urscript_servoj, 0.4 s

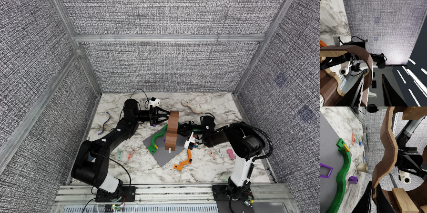R joints 21 110 39 70 -70 -91, 297 -19 149, -1 100 -3, -1 3 100, 8. L joints -19 88 52 36 72 -90, 297 34 296, -2 -100 0, -1 0 100, 37. Camera -127 75 880, 64 -1 -77, -1 -100 0
servoj([0.3735, 1.9281, 0.6854, 1.2151, -1.2162, -1.5944]) # right
rq_move(233) # right
servoj([-0.3253, 1.5294, 0.9148, 0.6293, 1.2487, -1.5746]) # left
rq_move(152) # left

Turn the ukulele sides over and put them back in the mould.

rq_move(255) # right
servoj([-0.3635, 1.5629, 0.9444, 0.6239, 1.1910, -1.5702]) # left
rq_move(151) # left
